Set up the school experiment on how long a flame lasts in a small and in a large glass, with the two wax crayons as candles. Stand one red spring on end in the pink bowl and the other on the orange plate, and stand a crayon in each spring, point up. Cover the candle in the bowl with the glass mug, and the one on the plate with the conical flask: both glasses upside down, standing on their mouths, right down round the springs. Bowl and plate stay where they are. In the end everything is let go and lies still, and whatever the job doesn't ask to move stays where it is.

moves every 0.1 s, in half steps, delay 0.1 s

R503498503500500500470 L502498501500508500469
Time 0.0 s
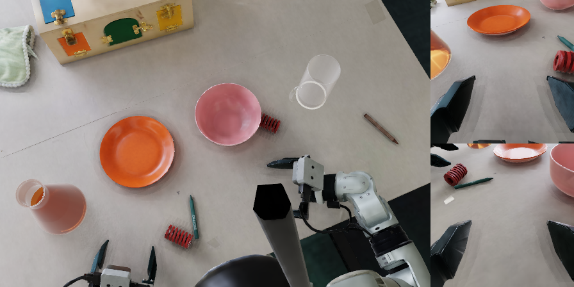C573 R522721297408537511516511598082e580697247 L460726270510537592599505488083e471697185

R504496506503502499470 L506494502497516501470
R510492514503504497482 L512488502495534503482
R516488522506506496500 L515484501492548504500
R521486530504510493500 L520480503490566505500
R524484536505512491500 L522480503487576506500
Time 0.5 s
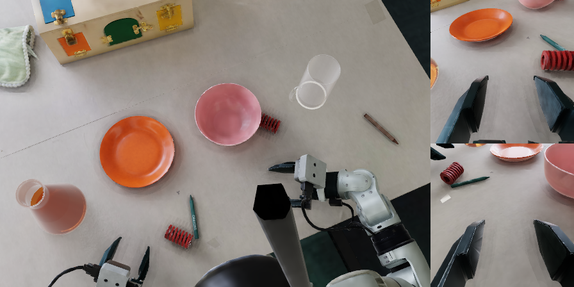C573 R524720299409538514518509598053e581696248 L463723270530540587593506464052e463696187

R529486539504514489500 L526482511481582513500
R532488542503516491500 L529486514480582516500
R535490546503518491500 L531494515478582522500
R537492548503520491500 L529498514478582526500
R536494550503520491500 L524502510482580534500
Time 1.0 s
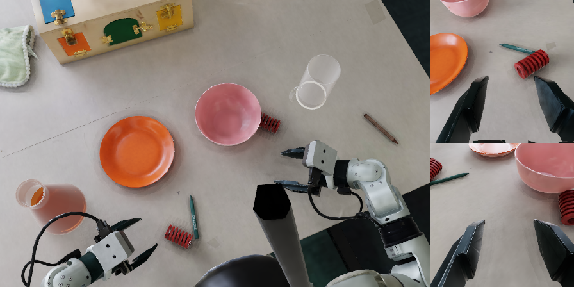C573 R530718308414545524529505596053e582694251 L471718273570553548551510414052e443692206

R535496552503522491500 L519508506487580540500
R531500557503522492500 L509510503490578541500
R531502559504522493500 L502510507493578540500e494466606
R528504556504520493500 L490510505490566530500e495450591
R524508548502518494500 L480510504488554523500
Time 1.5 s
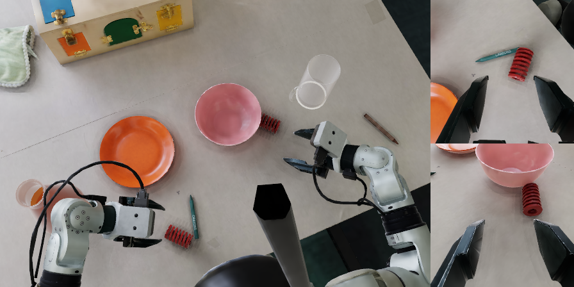C573 R536718320421548538544500590053e581693255 L476718276564576496482510402052e438685232

R517506537501514496500 L477504501485536512500
R514506528501512496500 L478502501487526506500
R509504518501508496500 L481500500489514502500
R506502513 L486496504493508502500
R503500509 L489494507
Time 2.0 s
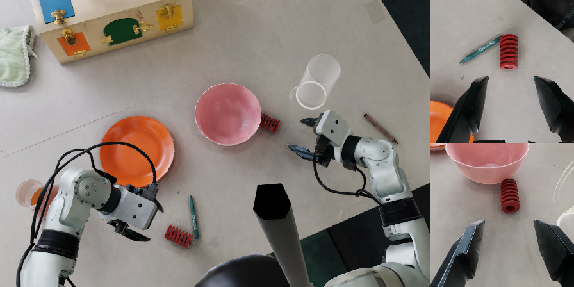C573 R538719325425550544550498587053e580694258 L472720274556578474460498408052e438676242

R504498508 L492490510
R503496505 L496488513
R503496503 L497486516506496500500
R501496503 L496484518506496500500
R501496504 L496488513506496500500
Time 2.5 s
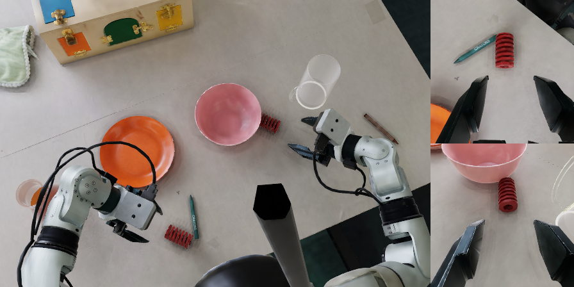C573 R539719326426550544550498586053e580694258 L472720274556578473460497408052e438675243

R501496503 L497492509
R501496503 L499496504
hold
hold
hold
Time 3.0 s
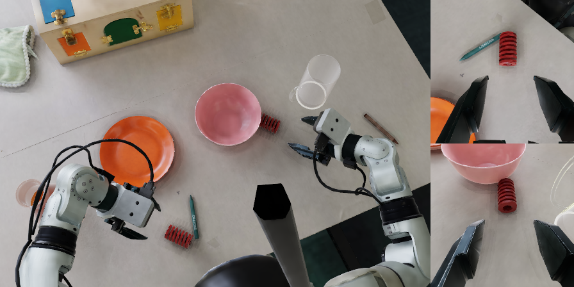C573 R539719326426550545551498586053e580694258 L471719275556579475461498408052e438674243

hold
R494504504502498501500 L504506499
R489508509 L511512498500502500500
R476518515500494500500 L520526492
R466530514497492501500 L526538486
R461534516497494501500 L530546481e503502505
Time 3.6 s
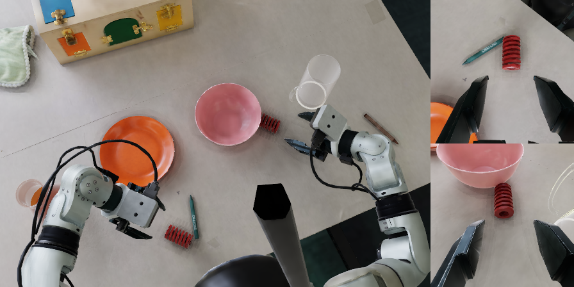C573 R536720329425548544549496587053e577695261 L474721275557579476461500408052e439675244

R459536514 L532546481497502501500e504500508
R465532511 L528544480
R467528510 L525538481
R477522507 L517528487
R482518504 L510524489
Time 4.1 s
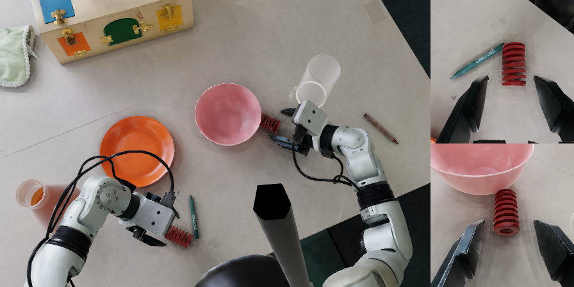C573 R529725332424549543548497588053e572697265 L480728272557578475461500408052e439676244

R487512500498498499460 L505516491497502501460
R490506499498498499460 L503512492497502501460
R492504497498498499461 L501508492497502501462
R492504497500498500471 L498508493497502501471
R492504497500498500471 L498508493499502502471
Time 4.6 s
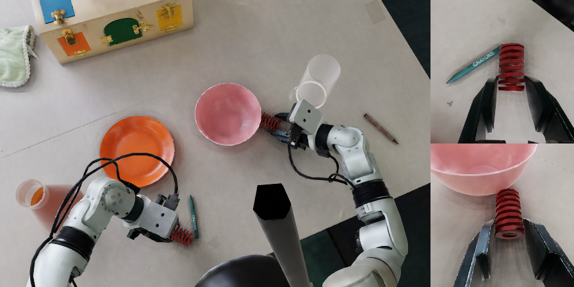C573 R528726333424549543548497588030e571697266 L481729272557578475461499408030e440677244

R492504497500498500471 L498508493499502502471
R495504496 L500506494
R497504497 L500506494
R499504497 L499506496
R499502497 L497506495
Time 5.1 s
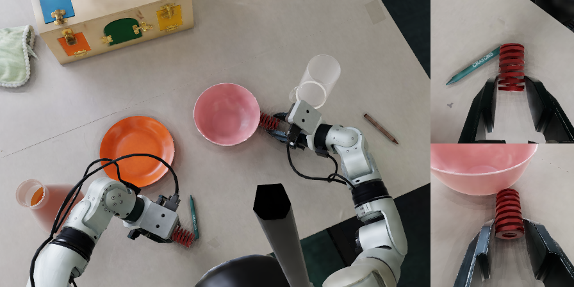C573 R527726333424549543547497588029e571697266 L481729272557578475460500408030e439677244

L497506495
L497506495
L497506495
L497506495
R507500498 L497498495
R514496496 L499488496496498501490
R525486496 L499476497497500501490
R537476498 L497464501502504501490
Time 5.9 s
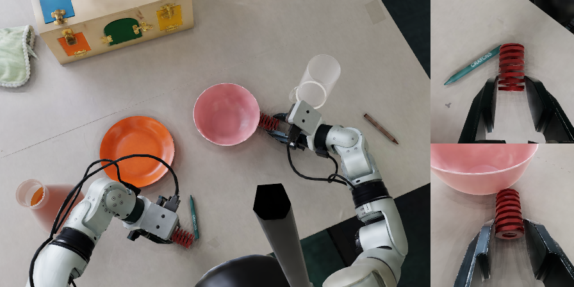C573 R528726332424550541547498588029e572696266 L480729271555579474460498408030e439676244

R536460500 L499456510511506499490
R531446502 L497458514515508501490
R523436489510490501490 L494462519521514505490
R521436475511480499490 L492464523525518508490e498464506
R511420468522464491490 L480462535542530520490e499456508
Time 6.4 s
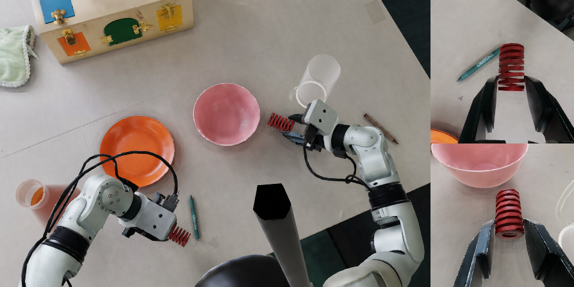C573 R535720329424552539544498590029e576693265 L479722273552582477454504411030e438672244

R499404470532450486490 L471464541552540528490
R478408484545442473490 L466468552559548537490
R467420497550440464490 L462468561563550545490
R456450511554440453490 L462466569562546548490
R455474514550442445490 L463468572561540552490
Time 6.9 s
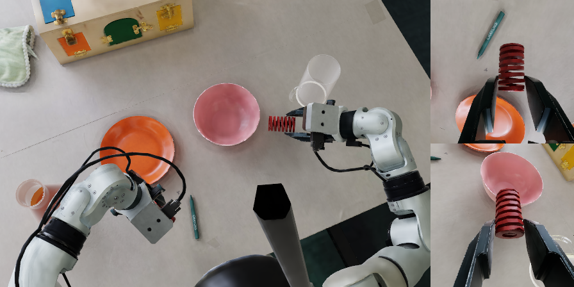C573 R528702324423560521499466594029e579684270 L471716285521598503424519438030e438664246

R455492521550446441490 L465472573557532551490
R458500524549450436490 L469472572552526551490
R460506525547452436490 L474476569547516548490
R458510524543454436490 L477480568546508545490
R460512525543454434490 L476482566545498541490
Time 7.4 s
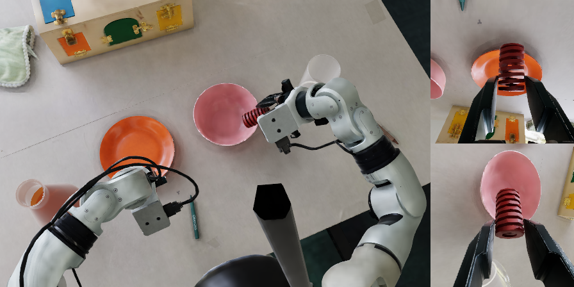C573 R515702326448583519445450567029e569677282 L464712299489593535409505458030e440662249

R458512524544454432490e438458540 L476478566547492537490
R464512526545456429490e435456535 L477480562544484532490
R464518524546458427490 L480480559545480528490
R468528521544462426490 L481486555544474521490
R475528523545466424490 L483488551545472517490
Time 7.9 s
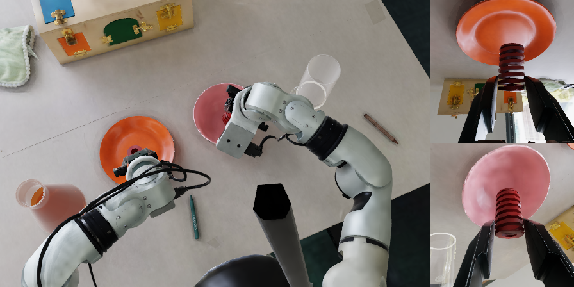C573 R504708328484593534407475527029e554671290 L460711310465574558413498451029e444667253

R489538521536476444490 L487512540534476512490
R499548521525486462490 L486530529525482506490e522530516
R504536518514496484490e485500499 L488528517513492504490e514516509
R499520515508500494490e489494501 L492518512509496503490
R502500513506502500490 L497504509506500502490
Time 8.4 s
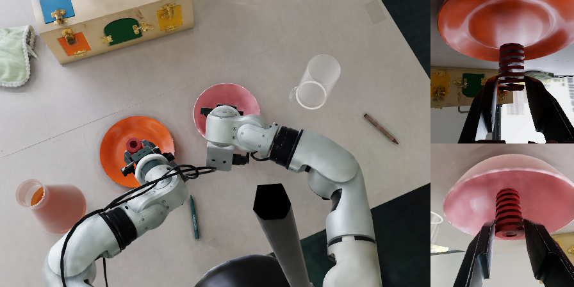C573 R503720330505588548401499512029e545672291 L458718315455564562420501441029e448673256

R501492511 L499496508506500500490
R497486509 L499488510506500500490
R497486509 L497488508
R497486509 L499488508
R497486509 L499488508
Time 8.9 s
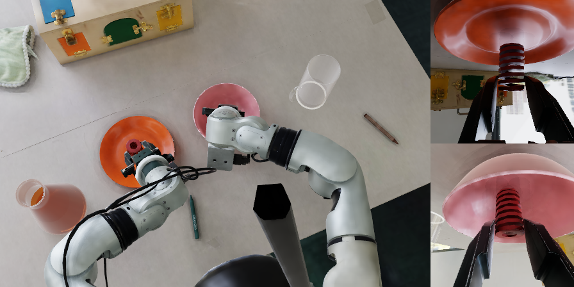C573 R504720330506587548401499513029e545672291 L458718315455564563420501440029e448673256

R497488508 L500490506
R498490506 L500490506
R499494504 L501492504
R499496502 L501494503
L499498502
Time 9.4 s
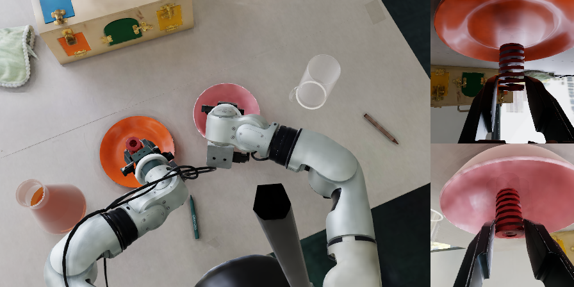C573 R503719331505587549401498513029e544671291 L458717316455562564420502441029e448673256

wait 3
R498502499 L499502502
R498504499 L499504504
R496510499 L499510504
R495514496 L501516504
R497520497 L501522503
R501524498 L501526498
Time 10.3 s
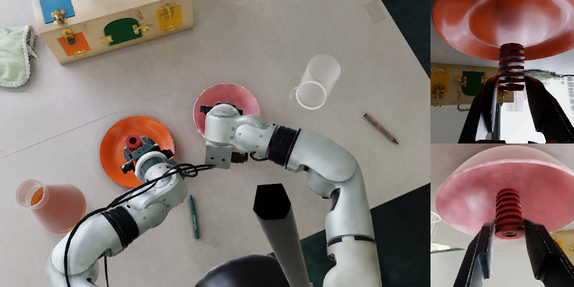C573 R502720330504587549401497513029e544672291 L458718317455562564420503441029e448674257

R503522499 L499524496
R503520499 L499520496
R503516499 L499516496
R503514499 L501516496
R503510499e497494501 L501512496
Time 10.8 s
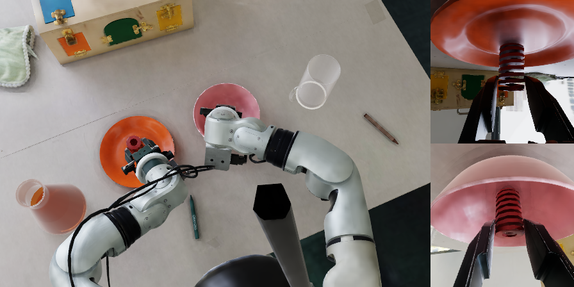C573 R502722331504587549401497513029e543673290 L457721317455562564420503440029e449675257

R503510499e497494501 L501510496
R503508497496500499521 L501508496497500501521
R503506497496500499521 L501508496497500501521
R503504499498500499518 L501508496497500501518
L499508496
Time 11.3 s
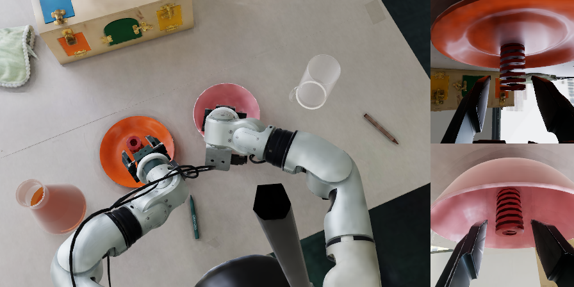C573 R502723331504587549401498513048e543672291 L458721317455561565420503441048e449676257

L499506496
L499504497
hold
hold
hold
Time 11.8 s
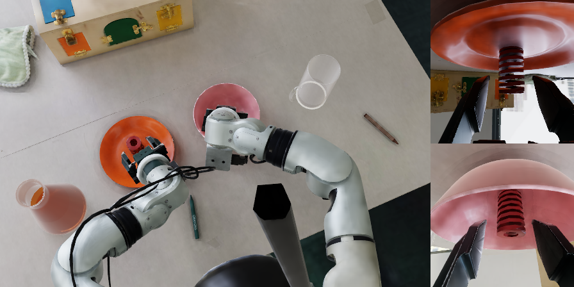C573 R503723331505587549401498513049e543672291 L458722317454562564420502441049e449676257

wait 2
R500492500 L500492500
R500484500 L500484500
R498468499 L502468501
R496456499 L504454501
R512446496494504506480 L506448496494504498480
R528444493485510512480 L509446492490510499480
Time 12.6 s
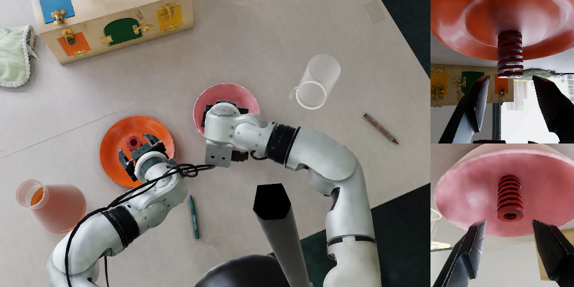C573 R503716331504587549401497514041e547669291 L457715317454561564419501441041e448672257

R565456477468528527489 L523458482475518492489
R589466467453544539500 L534470474462524487500
R608484456446558547500e608480473 L545490467453526482500
R601496450447562550500e601482462 L551502462450528479500
R603510450449568546500 L549512462451526477500
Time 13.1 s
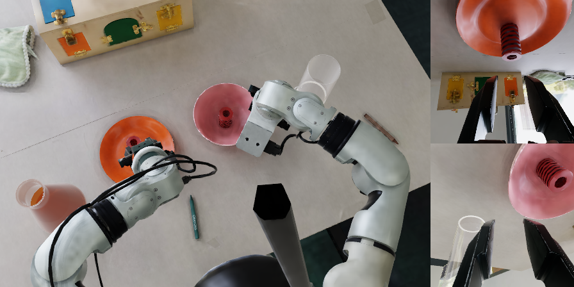C573 R523709328496597525413485546030e562665288 L462710313466576555412494453030e446664256

R599518451450572542500 L549514462451526475500
R596514465459576539500 L549518462452524473500
R603512478465584535500 L549516462455522472500
R603514488473588531500 L546514463456518473500
R606512498480592529500 L546512463458516475500
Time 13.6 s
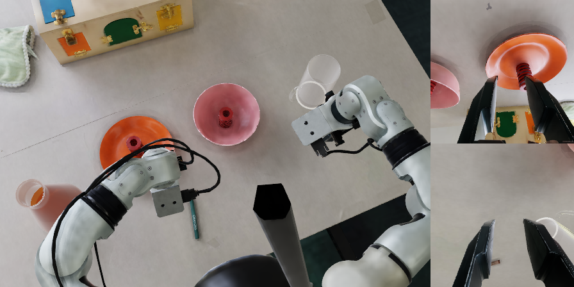C573 R550713320475597501466491593030e579662277 L473715303489596526404497473030e450661259

R611512504487594525500 L546510463459514478500
R614512507490596522500 L544510462458512480500
R618510506497596520500 L542506463459508484500
R625508504501598517500 L542504463458506486500e546496526
R616504501504588514500 L536500468463502492500e545492522
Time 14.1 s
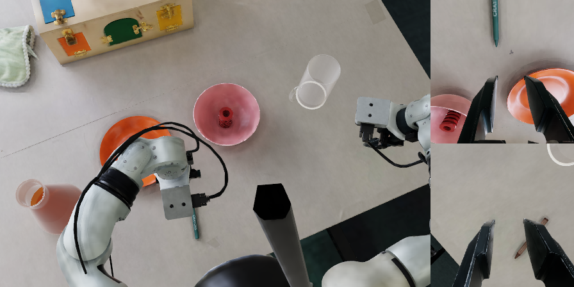C573 R574716322466593513529497596030e585661270 L481718296501600499402501482030e456662263

R605502502507580511500 L532500473466500495500
R582498500506560506500 L522502478476496496500
R563496500506544502500 L517498487482496496500
R538496500504524499500 L507496492490496499500
R525498496501514498500 L506496496494498498500e511490504
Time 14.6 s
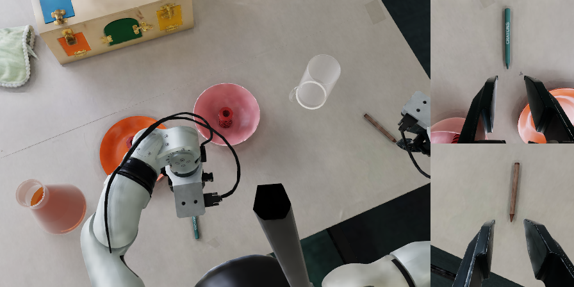C573 R592717323470590531568498573030e586661267 L487719290502598479402499483030e464663267

R516498495501506498500 L503496499e504488501
R517498493 L503498499
R516498495 L506498500
R516498495 L506496502
R512498496 L504496501
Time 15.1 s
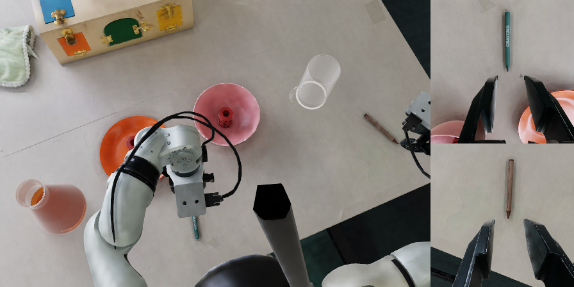C573 R594717323472590533571497570030e587661267 L487719290502597478402498482030e465662267

R506502496 L502496501
hold
hold
hold
hold
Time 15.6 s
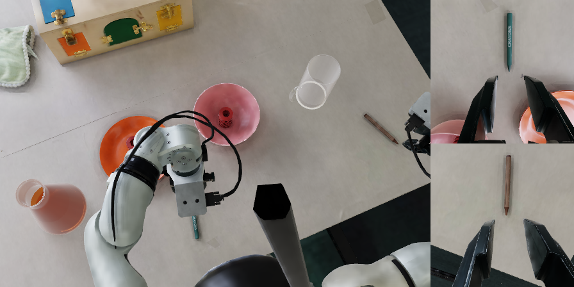C573 R595717322472590533571496570030e587661267 L487718290503597478402499482030e465662267

R497510501 L500510500
R494518504 L499520497500498500500
R490536509500502500500 L497538495
R487550513 L494554492501496503500
R487550513 L495554490
R492544510 L498550489
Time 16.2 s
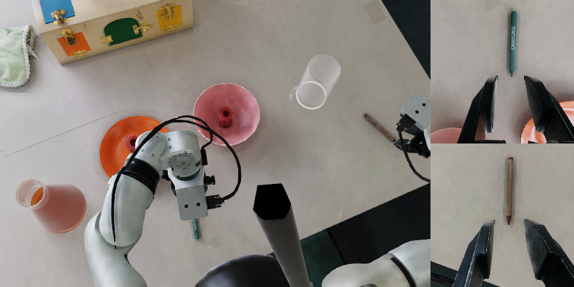C573 R592724324471589534572498569030e586665268 L488726289505597478402500480030e465665267

R496532507 L497536491
R496526505 L496528492
R497518503 L497522495
R496518505 L497522495
R495516503 L499520496
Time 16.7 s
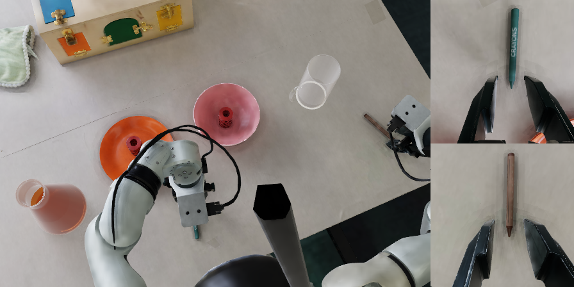C573 R591729326472590534573497568030e584670270 L488731288505598478402500480030e464668267

R495516503 L497518495
R496512501 L497514497
R494514498 L497512497
R495514496496498499470 L497508497499502502470
R495514496496498499470 L497508495499502502470
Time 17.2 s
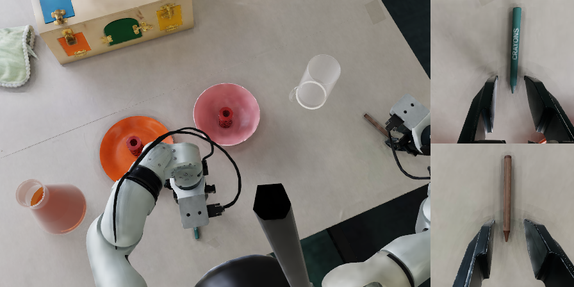C573 R591729327472589535573496568024e583671271 L488732287505598479402500480023e464669267

R497512495494498498483 L501508496498502499484
R498512493494498498494 L501508496498500499494
R496512492494498498494 L501508496498500499494
R496512492496500499494 L502508494498500499494
R496512492 L500508494
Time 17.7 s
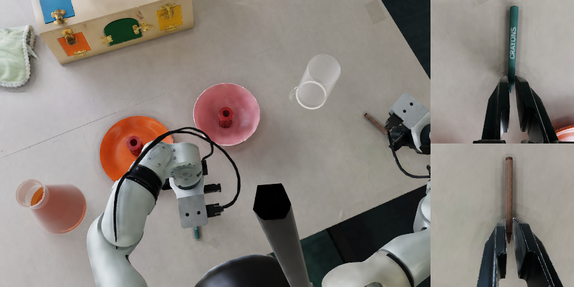C573 R591729328472589535572496569006e583671272 L487732287504598479402500480006e465669267

R496512492 L502508494
R496512492 L502508494
R496512492 L502508494
R496512492 L502508494
R496512492 L502508494
R496512492 L502508494
R496512492 L502508494
R496504492 L502500494
R498494493 L502492494
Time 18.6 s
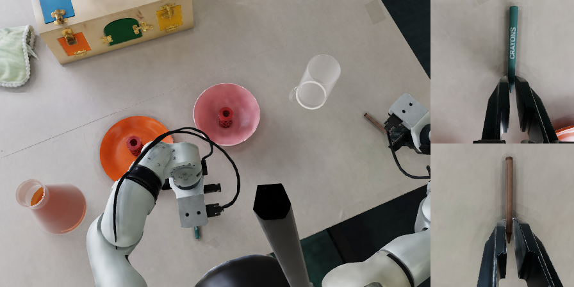C573 R591729328472589535572495569006e583670271 L487732287505598479402500480006e464668267

R494474500499496497494 L499474497500500500494
R495456509502494494494 L499454504505500497494
R476428551522480478494 L492442516518498491494
R459416590537468464494 L489440526529498484494
R450410610551460450494 L482446536539498484494
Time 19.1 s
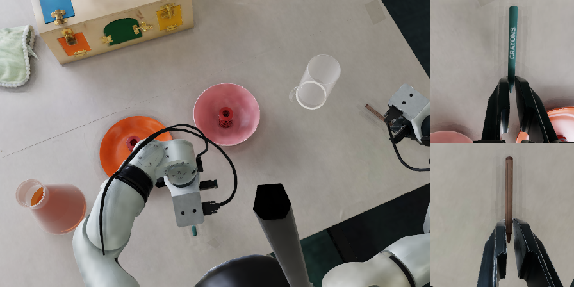C573 R587718335478588543565480573006e583665272 L485724290510599487403506477006e458663264

R449416614558458441494 L480452540546500484494
R441420607559454438494 L482458542549502487494
R432420602561452438494 L481458544551504488494
R424424582559448438494 L483460545552506490494
R414426568557444439494 L479460544551506492494
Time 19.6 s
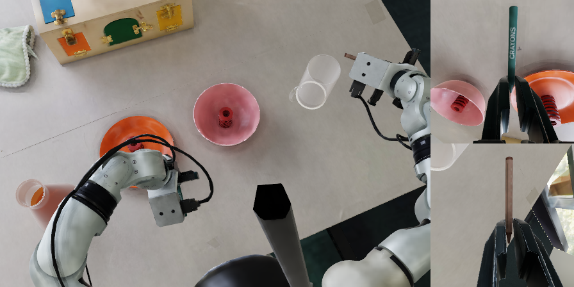C573 R574700357494568573520429567006e580662276 L479714299520596521405524481006e447657256

R404434546552438439494 L478462539551506494494
R394440532550434441494 L478460539550506496494
R393450510545430441494 L477460537552508496494
R391456497543428443494 L480458535551510498494
R389466479538426443494 L478458533551510500494
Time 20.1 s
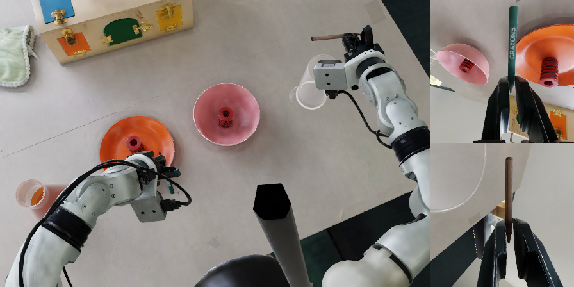C573 R555691362482547587464415539006e579661278 L474708306525584549406532492007e440657247

R391470472540424444494 L480456533551512500494
R391476461539424446494 L477456530550512502494
R389486454539422446494 L477454530552514503494e483520463
R390490446541422448494 L477454526551514505494e485520463
R393492443542420451494 L475450525554516508494
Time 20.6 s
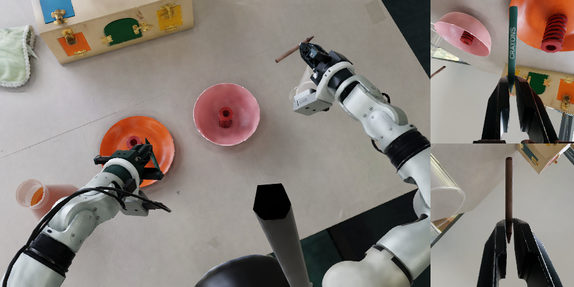C573 R532689351449537578424439479006e578660278 L468701312531561573406533512007e435659238

R395496437543420453494 L475446523556516510494
R396498433543418455494 L477454518553518512494
R397504429543418455494 L476460515554518516494
R402508429544420456494e481510519 L473464512552518520494
R416514436541428461494e481512519 L473476510546516520494
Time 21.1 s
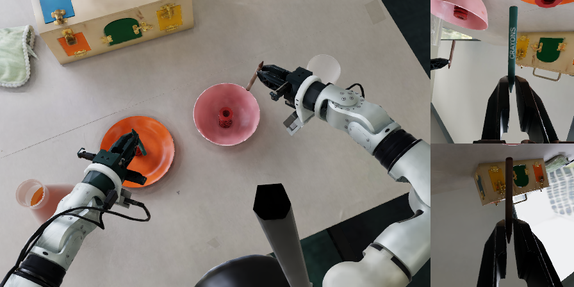C573 R515692338425540553436473428006e577659279 L464693315537537585407520532007e433663233

R426512443538436469494 L473488506540514520494
R454508468527460482494 L482502504527508513494
R473510485517480493494 L493512502514504509494
R485502495508492501494 L499508502507502504494
R486492497506496502494
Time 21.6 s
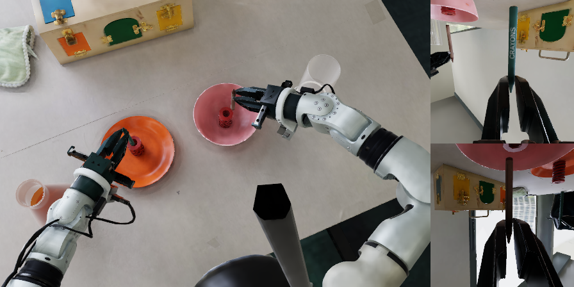C573 R507698330418547534460497408006e574662282 L460693316541523589409505541007e433666231

R488486498505496504494
R488486498505496504494
R487484500505496504494
R487484500
R490486499 L499496502
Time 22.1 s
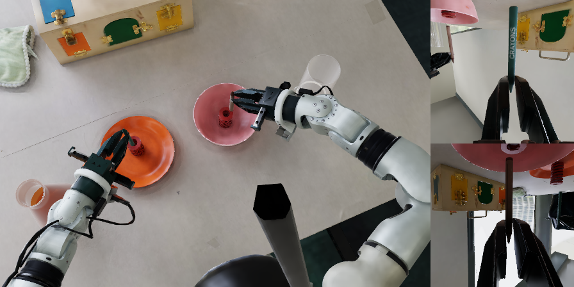C573 R506699329418546534461498408006e574662282 L460694316541522589409503541007e433667231

R494490500
R496492501
R497494501
R496496499
hold
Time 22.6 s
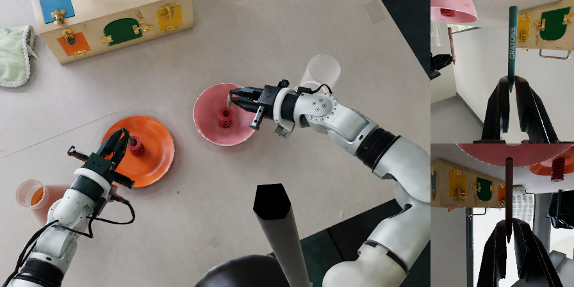C573 R505697330417545534462499408006e573662282 L460694316541522589409503541007e433667232

hold
R498500499 L499500502
R498502499 L499500504
R494502498 L497500508
R492502497498500499494 L498500512
R495504496 L499500510
R497508497 L497500509
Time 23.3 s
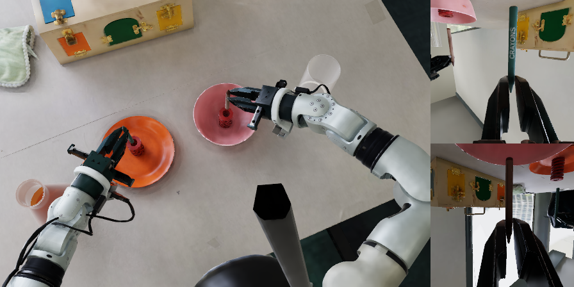C573 R504697329417544534462499408006e573662282 L460694318541522589409503541007e433667232

R499508497 L498500506
R501510498
R503508499e497492501
R501508498e497490501
R504510499
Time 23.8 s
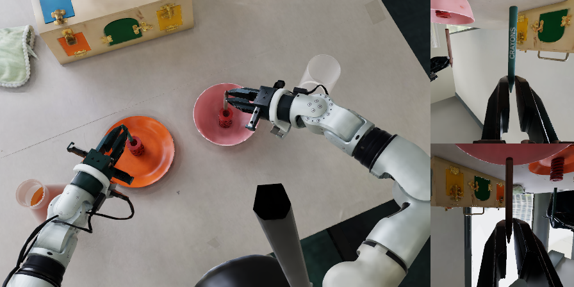C573 R503697329417544533463500407006e573662283 L459695318540522589409503541007e434668233

R506512500
R504506501
hold
hold
hold
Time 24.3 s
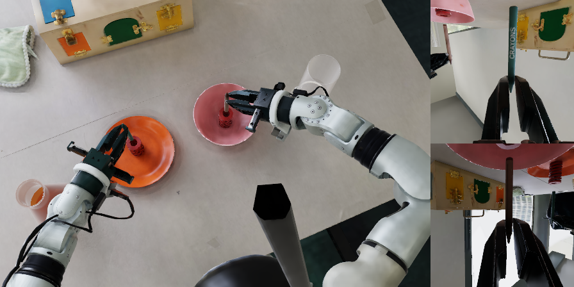C573 R504699329417546533462498407006e572661283 L459694319541521589409503541007e434668233

hold
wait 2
R500502500 L500506500
R500508500 L498510499
R500514500 L497516501
R502520501 L496518501
